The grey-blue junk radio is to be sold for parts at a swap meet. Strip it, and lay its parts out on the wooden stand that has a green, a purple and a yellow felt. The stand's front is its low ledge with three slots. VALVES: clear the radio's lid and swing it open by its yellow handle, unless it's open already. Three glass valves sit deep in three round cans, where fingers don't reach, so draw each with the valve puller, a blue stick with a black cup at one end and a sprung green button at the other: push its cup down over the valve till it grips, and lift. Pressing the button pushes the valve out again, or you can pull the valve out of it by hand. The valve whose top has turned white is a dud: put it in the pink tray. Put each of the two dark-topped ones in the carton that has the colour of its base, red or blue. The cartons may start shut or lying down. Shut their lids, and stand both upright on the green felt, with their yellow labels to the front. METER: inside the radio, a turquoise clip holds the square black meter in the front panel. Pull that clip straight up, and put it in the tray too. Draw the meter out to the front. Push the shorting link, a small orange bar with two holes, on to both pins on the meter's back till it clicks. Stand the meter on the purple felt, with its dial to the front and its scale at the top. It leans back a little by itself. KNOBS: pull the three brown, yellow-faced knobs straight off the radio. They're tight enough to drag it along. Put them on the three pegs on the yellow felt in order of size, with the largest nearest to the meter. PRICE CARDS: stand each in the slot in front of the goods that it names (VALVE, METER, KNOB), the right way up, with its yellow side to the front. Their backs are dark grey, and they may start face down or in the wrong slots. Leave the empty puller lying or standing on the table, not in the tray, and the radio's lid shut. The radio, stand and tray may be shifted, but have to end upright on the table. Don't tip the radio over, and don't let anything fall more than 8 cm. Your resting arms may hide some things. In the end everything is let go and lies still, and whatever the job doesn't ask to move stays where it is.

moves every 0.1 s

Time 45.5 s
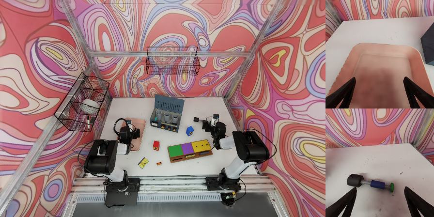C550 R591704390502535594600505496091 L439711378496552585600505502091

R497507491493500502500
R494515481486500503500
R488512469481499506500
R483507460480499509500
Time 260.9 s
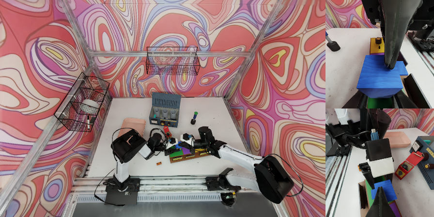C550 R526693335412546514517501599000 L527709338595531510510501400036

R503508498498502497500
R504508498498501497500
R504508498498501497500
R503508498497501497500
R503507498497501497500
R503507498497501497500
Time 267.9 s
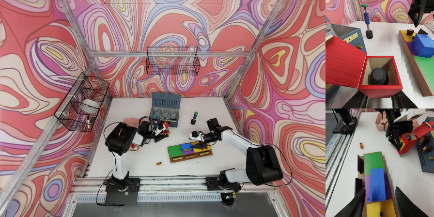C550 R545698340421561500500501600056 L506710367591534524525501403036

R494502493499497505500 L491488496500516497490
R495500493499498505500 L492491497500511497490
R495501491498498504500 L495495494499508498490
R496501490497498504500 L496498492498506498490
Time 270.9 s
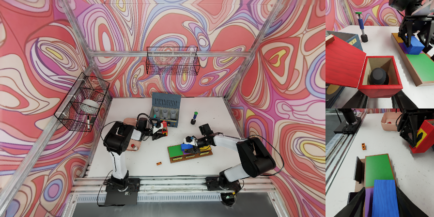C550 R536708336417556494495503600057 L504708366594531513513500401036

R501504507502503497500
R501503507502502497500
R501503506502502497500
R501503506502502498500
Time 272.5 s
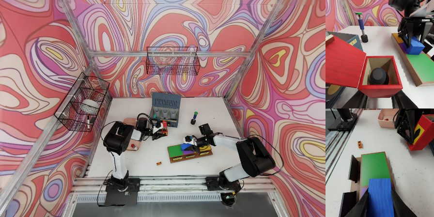C550 R536709338419558497497502600037 L504707366594531513513501401036

R500499499500500501486
R502495497498500498490
R505490495497501495490
R506491495498501487490
R507493498500501480490
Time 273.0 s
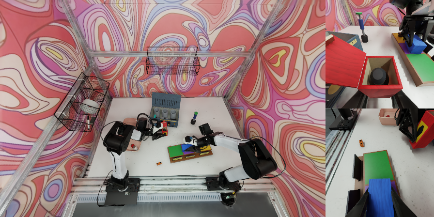C550 R537708336423564495497504600037 L504707366594531513513501401036

R506494500503499469490
R508496500504500461490
R507493500505499456490
R509491500506500455490
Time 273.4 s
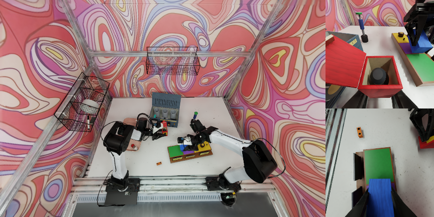C550 R534705336448585496492499600037 L504707366594531513513501401036

R511494501506500455490
R514498500506501455490
R516502499506500453490
R516500500507500452490
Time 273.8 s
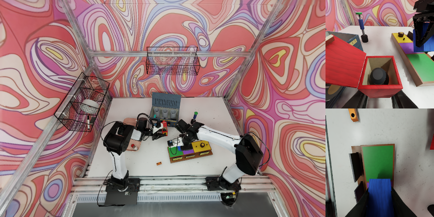C550 R531704335486599501485497599037 L504707366594531513513501401036

R513499501508499452490
R512498501509498453490
R510498501508497459490
R509498501506497465490
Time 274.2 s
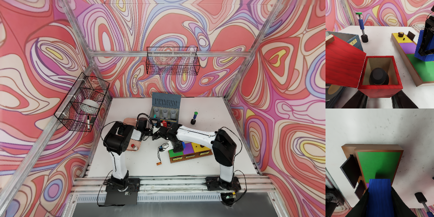C550 R526706335524597507479498598037 L504707366594531513513501401036

R510499502504498473490
R508501502503498480490
R511502501502498483490
R511503501502498485490
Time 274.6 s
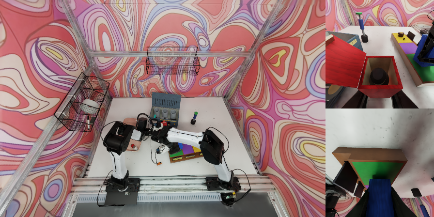C550 R524709335538592510478498597037 L504707366594531513513501401036

R512501501502498488490
R513501501501499490490
R513500501500499491490
R513500501500499491490
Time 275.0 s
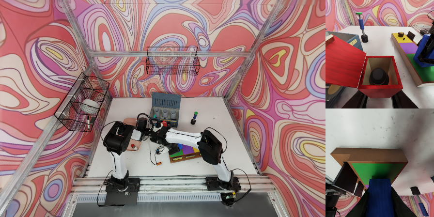C550 R524709335540591512477497597037 L504707366594531513513501401036

R513500501500499491490
R512500501500499491490
R511500501499499493490
R508500500499499495490
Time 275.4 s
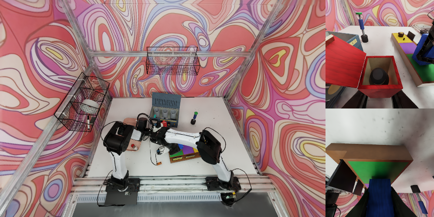C550 R525709335544589512477498597037 L504707366594531513513501401036

R506500500499499497490
R505499500
R503499500
R502499499
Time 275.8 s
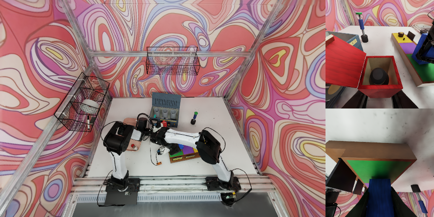C550 R526709335546588512476499597037 L504707366594531513513501401036

hold
hold
hold
R501499500500500500532
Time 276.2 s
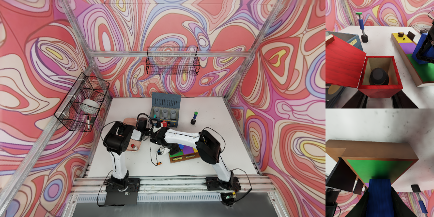C550 R527709335546588512476499597041 L504707366594531513513501401036

R501499500500500500532
R500499500500500500522
hold
hold
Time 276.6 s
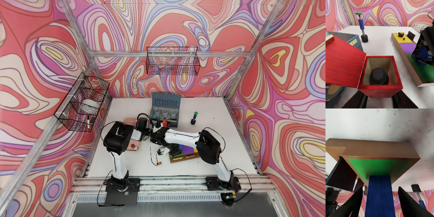C550 R527709335547588512476500597067 L504707366594531513513501401036

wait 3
R495494499497499509500
R490488497494498518500
R488475496491499528500
R484462497491499536500
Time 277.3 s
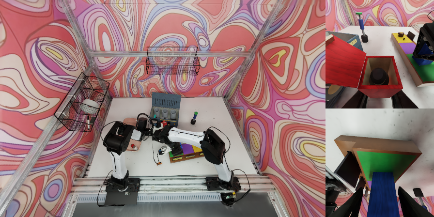C550 R528706334536593506475503597067 L504707366594531513513501401036

R482453498491499540500
R481452496490498541500
R480461499490498540494 L501498493501498500490
R479470503490498539494 L503495487502496501490
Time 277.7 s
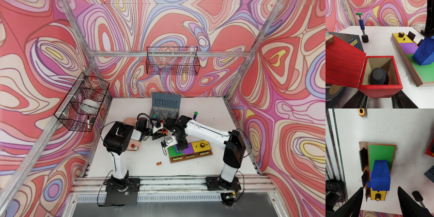C550 R527692335503600498477503597064 L504707366594531514515502401036

R478478510489499539483 L505493468501495500490
R475481516489499541486 L508492453500495500490
R475480524491499546474 L511493446499496499490
R476476529492499552480 L510493448499495499490
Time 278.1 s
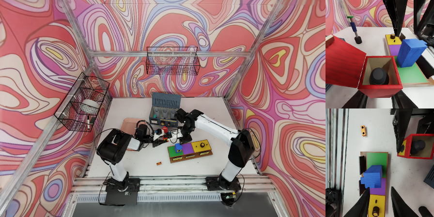C550 R527691341471595485481510598035 L506704350593531517517502401036

R478474531497500552475 L509495459500494498490
R479471532501501550485 L509497466500494498490
R477474527505499544485 L513500477500495498490
R476477525508498540492 L516502484500496499490
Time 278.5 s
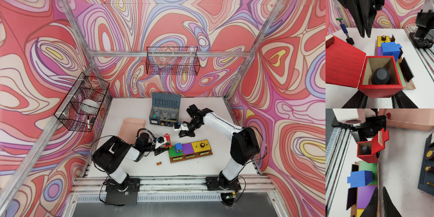C550 R528691350439577484485509598007 L510703338594530518518503402036

R474487519508499531491 L516504489500498499490
R473496514507499524500 L514508490498499500490
R475499507505499517500 L508511494497499501490
R477500503502499512500 L503511496497498502490
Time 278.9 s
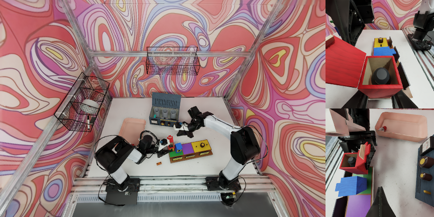C550 R524693352428568486484503599000 L514703335594530518518503402036

R480497501501499510500 L500508499498498501490
R483494501500499509500 L500507498
R487492502501499509500 L500507497
R488491503501499509500 L500507497
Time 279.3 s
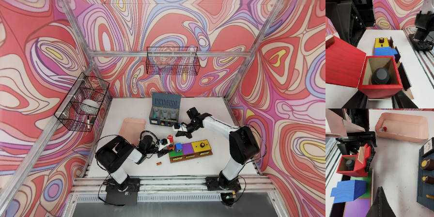C550 R523695352428567486484503599000 L515703336594530519519503402036

R489491502501499508500 L500507497
R489491501500499508500 L499506498
R490493501500499507500 L499503498
R493494501500499505500
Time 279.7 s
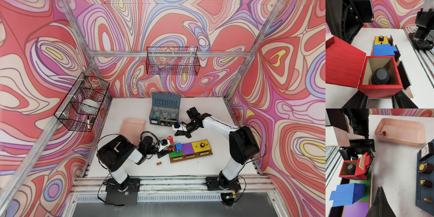C550 R521693352424564486484502599000 L514705335593531519519501402036

R496497500500499503500
R498498500
hold
hold
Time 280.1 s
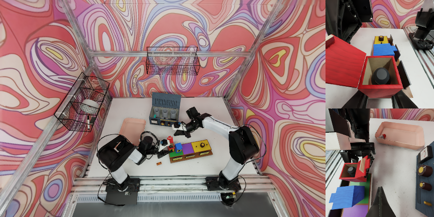C550 R520692352423562485483502598000 L514705335593531519519501402036

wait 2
L503500501500499500490
L506501502501498499490
R494503500501500500500 L507505502
R488506500502499501500 L506508503500497500490
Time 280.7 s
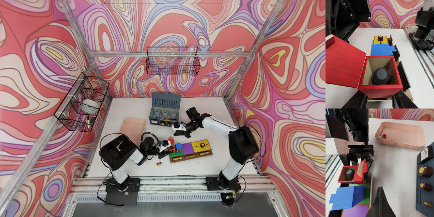C550 R519692352423562485482502598000 L516706334593531519520501402036

R484509498 L503508504
R484512497501499500500 L502506504500498500490
R486511496500499499500 L501504504
R487509496 L501502503
